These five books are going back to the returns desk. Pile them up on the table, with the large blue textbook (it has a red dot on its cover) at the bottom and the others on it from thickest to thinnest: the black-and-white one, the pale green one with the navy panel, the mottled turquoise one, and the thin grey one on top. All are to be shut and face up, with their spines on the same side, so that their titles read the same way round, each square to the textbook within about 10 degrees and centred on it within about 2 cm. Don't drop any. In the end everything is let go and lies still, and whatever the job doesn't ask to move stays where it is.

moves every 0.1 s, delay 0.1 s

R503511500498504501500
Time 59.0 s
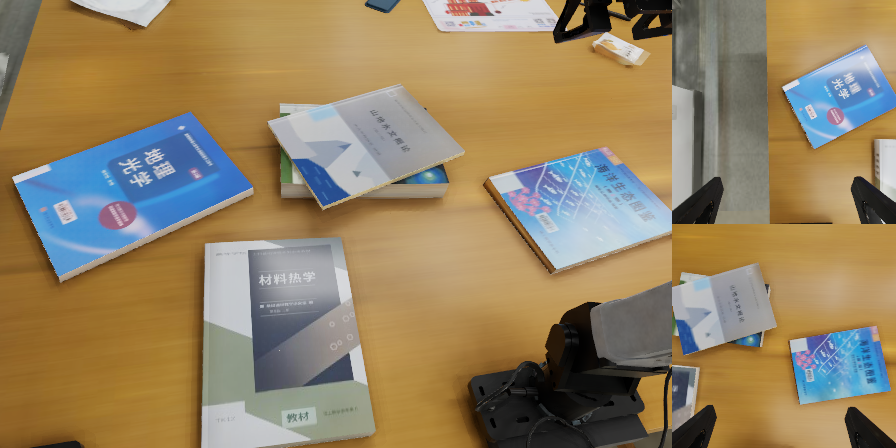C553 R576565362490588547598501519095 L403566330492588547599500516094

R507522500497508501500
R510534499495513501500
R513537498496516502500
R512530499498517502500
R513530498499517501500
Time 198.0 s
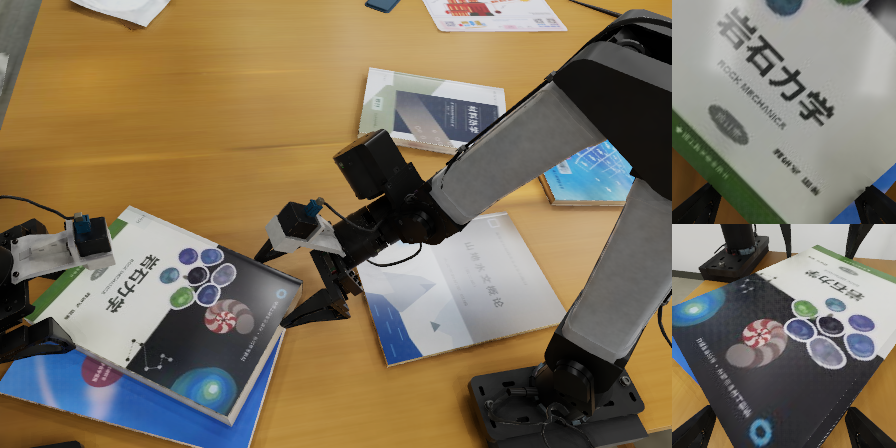C553 R492632318418545464461503592095 L435631308531594512539499408095

R469475513514498519500 L535506491500504478500
R470478513515499517500 L535508490499504479500
R471481513515499515500 L535509489499504479500
R471481513515499515500 L535509489499504479500
R471481513515499515500 L535509489499504479500
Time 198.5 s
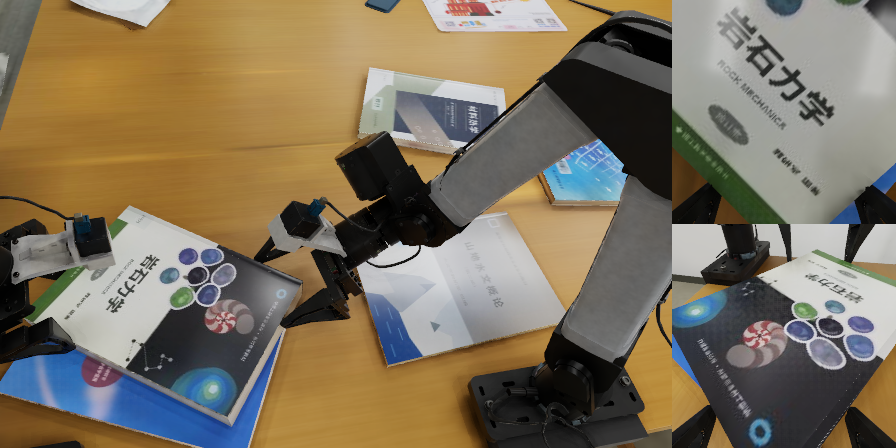C553 R492632318418543463461504592095 L435632308531594512539499408095

R471481514515499515500 L535509490499504479500
R471481514515499515500 L534509490499504479500
R471481513515499515500 L535509489499504479500
R471481513515500514500 L535507489499504479500
R500500500500500500500 L500500500500500500500
hold
R500500500 L501500499
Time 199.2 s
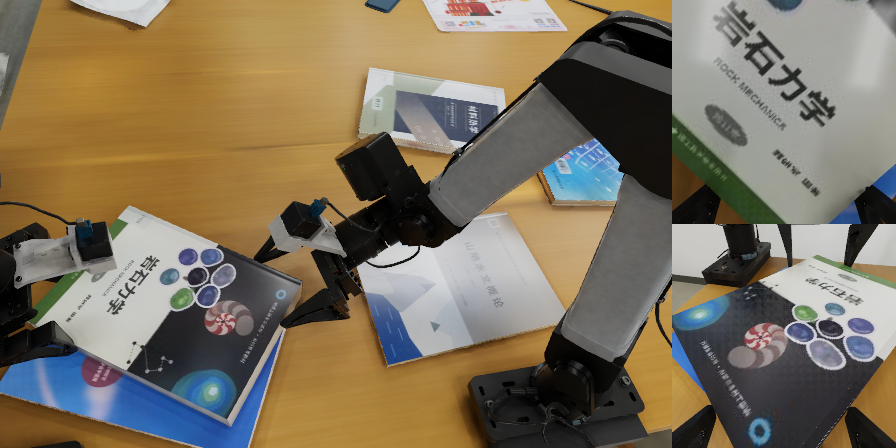C553 R492632318418543463460503592095 L435633308531594512539499408095

R501499501 L501501498
L501501499
hold
hold
L501501499
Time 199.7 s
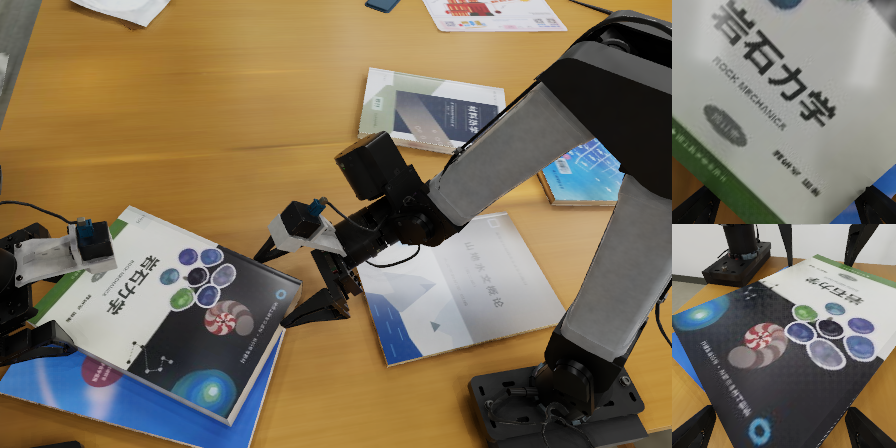C553 R492632318418543462460504592095 L435633308531594512539499408095

L501501498
L501501498
R506499502 L496500496
R511499504 L491500495
R516498506 L487499493
R519497508 L482499491
R515489508 L485489491499501503500
R510480508502502499500 L490478490498502503500
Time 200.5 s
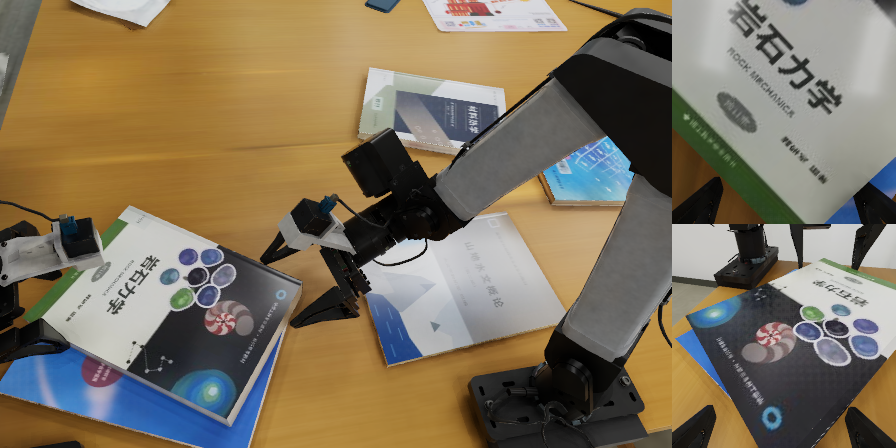C553 R496630317418541459457505590095 L432633308534593514539500408095

R506468508503503499500 L493464492498502504500
R503461510503503499500 L493455494498500504500
R502473511503504499500 L494469490496499503500
R503490510501504497500 L495485486494499503500
R505505509500504496500 L495498483493499503500
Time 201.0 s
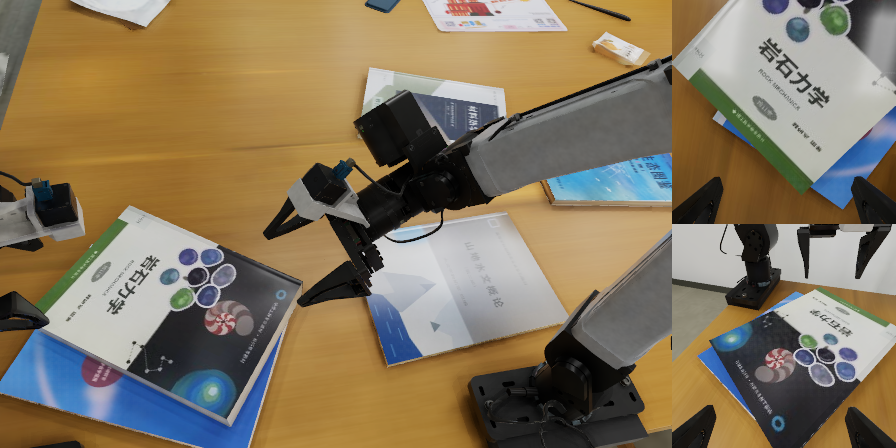C553 R496616317418539459456503590095 L432620309535592516537503407095

R504507511501505496500 L494500486494499503500
R502505512503504498500 L493500490496499504500
R501505513504504498500 L493500492497499504500
R500504512504504499500 L493500494498499504500
R499504510503504499500 L493500496499500504500
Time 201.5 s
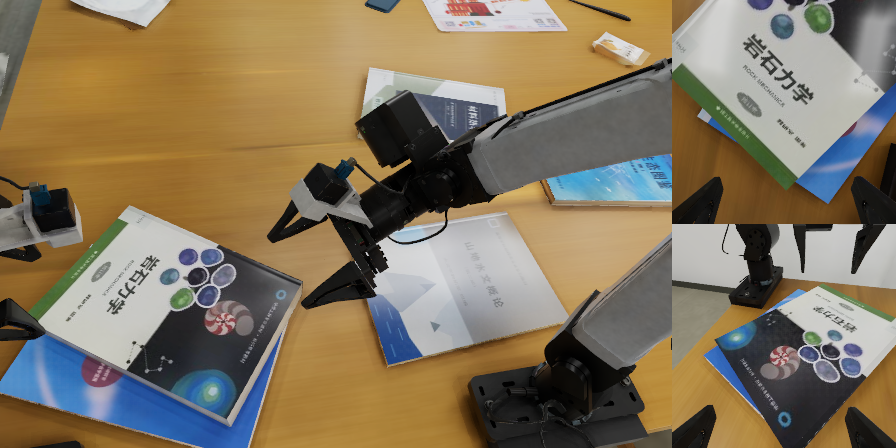C553 R497617317418541459457505590095 L432620307535593513538499407095

R499503508503503499500 L494500498499500503500
R499502505 L496500500
R499502503 L498499501
R499501502
hold
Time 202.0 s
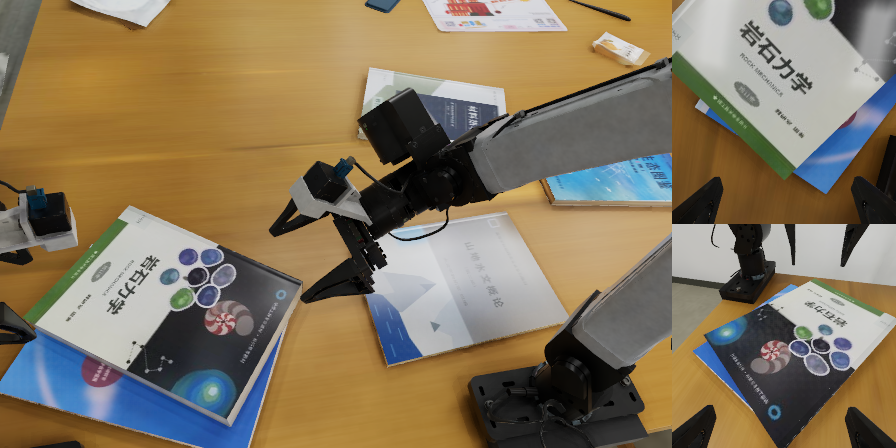C553 R497618319418543462459502591095 L431620306532594512538499407095

hold
hold
hold
L508501499497497501500
L516502497493494501500
L527503494489488503500
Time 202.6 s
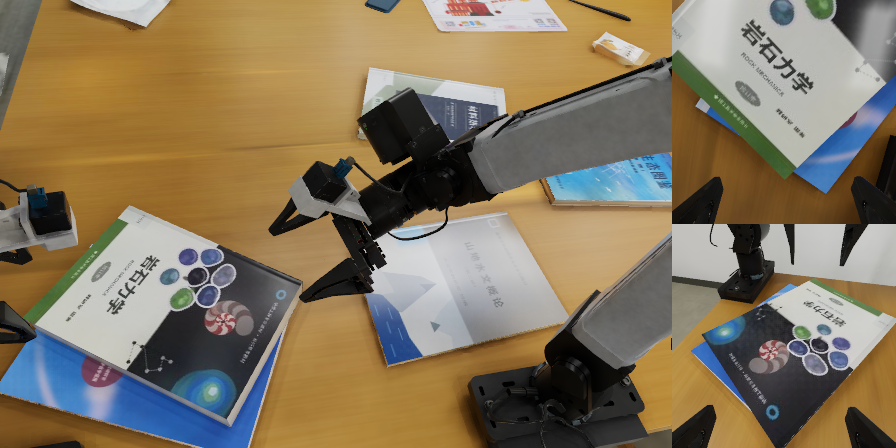C553 R497618319418543462459502591095 L432620306531594510538497407095

L532504491486482505500
L534505487486477508500
L533505486487472510500
L531504484489469512500
L530504483492467513500
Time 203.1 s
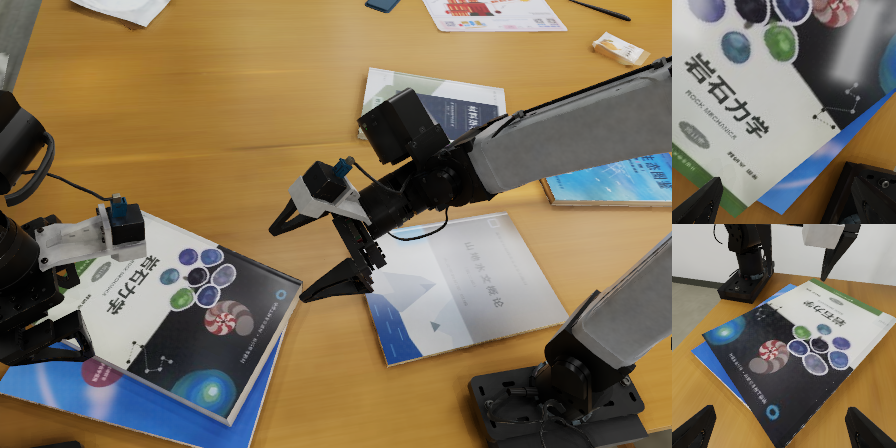C553 R497618319418543462459502591095 L448621299522597497550486415095

L528503481495465513500
L528503479498464512500
L526502477502463511500
L526502476504463510500
L523501475507463508500
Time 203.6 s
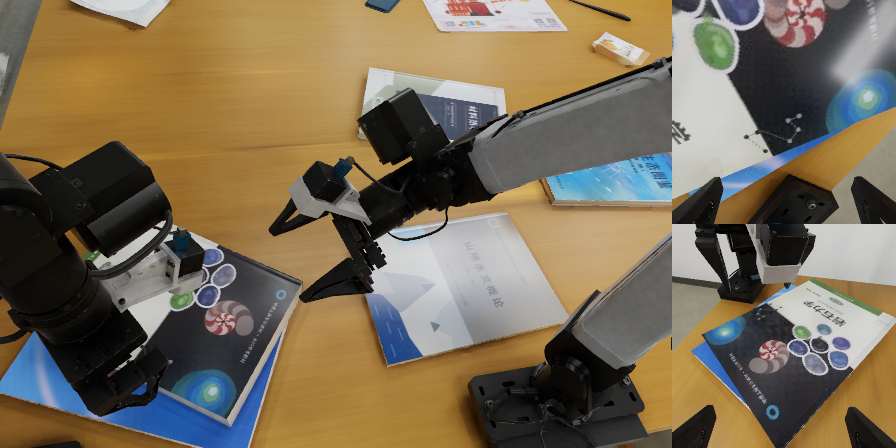C553 R497618319418543462459502591095 L461622286509600496573491433095

L520501477509463506500
L514501486509469503500
L511500490509471501500
L510500492509475499500
L510500490508479499500
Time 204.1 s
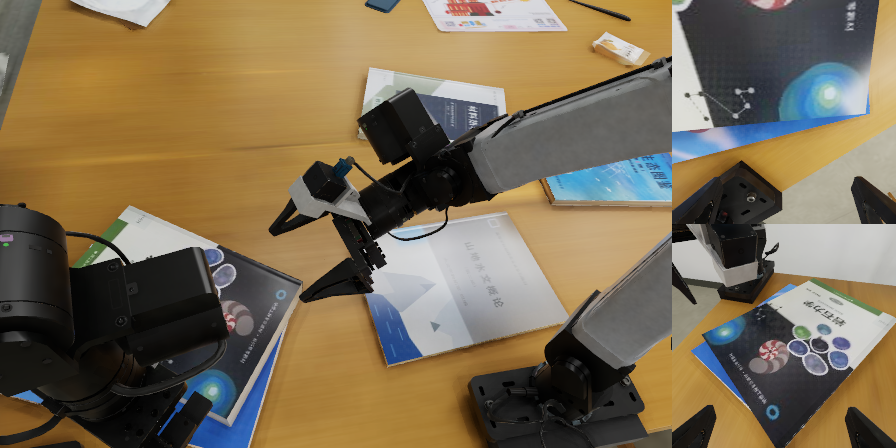C553 R497618319418543462459502591095 L467622276503600504590499455095

L509500492507482498500
L507500496507484499500
L506500499506488499500
L505500500506490499500
L504500499506491498500
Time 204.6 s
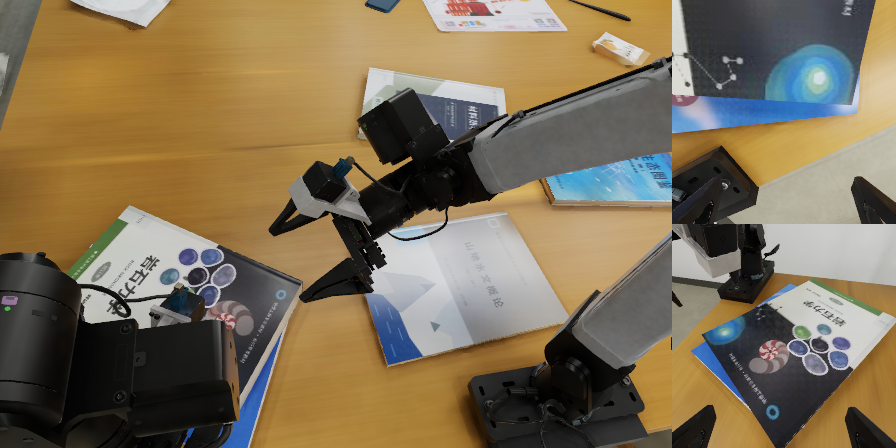C553 R497618319418543462459502591095 L469622272503600508595500468095

L505500498506492498500
L505500497506492498500
L504500499505493498500
L503500501505494498500
L503500504504495499500
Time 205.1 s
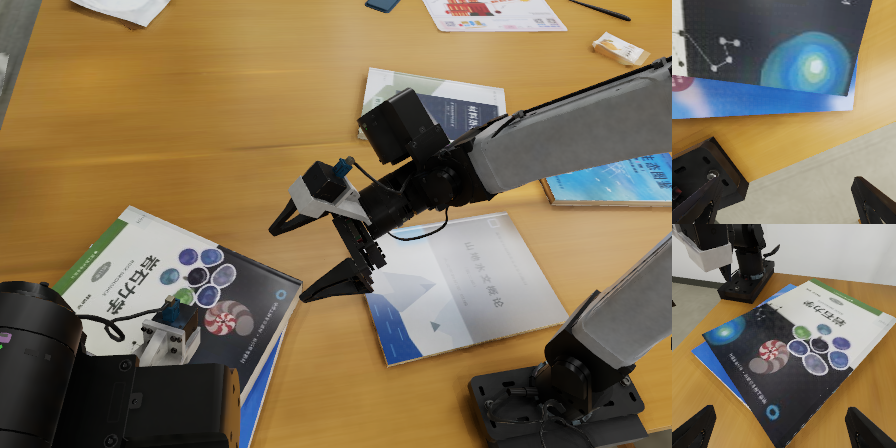C553 R497618319418543462459502591095 L470622269503599510597500474095

L503500505504497499500
L503500505504498499500
L502500505504498499500
L502500504503499499500
L501500503
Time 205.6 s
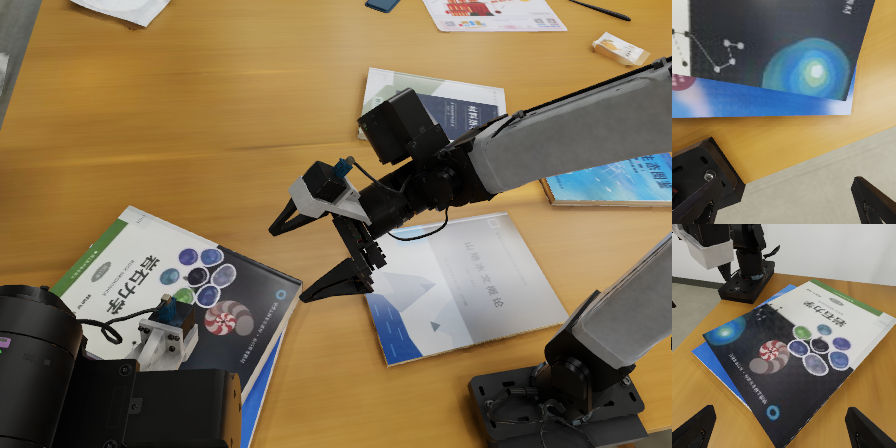C553 R497618319418542462459502591095 L471622270504599513597499476095

hold
hold
hold
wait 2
L500516499503500500500
L500528498506500499500
